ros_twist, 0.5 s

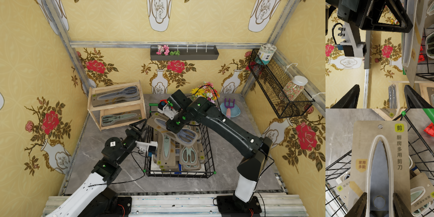R 295 16 244, 27 36 -89, 78 -62 -1, 38. L 271 134 281, 81 -58 1, 1 0 -100, 67. Camera -127 57 884, 64 0 -77, -1 -100 0

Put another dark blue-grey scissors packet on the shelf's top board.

right_twist: {linear: {x: -0.005, y: 0.010, z: 0.008}, angular: {x: 0.02, y: -0.01, z: 0.00}}
right_gripper: {position: 0.000}
left_twist: {linear: {x: -0.002, y: -0.062, z: 0.004}, angular: {x: -0.03, y: -0.04, z: -0.15}}
left_gripper: {position: 0.068}
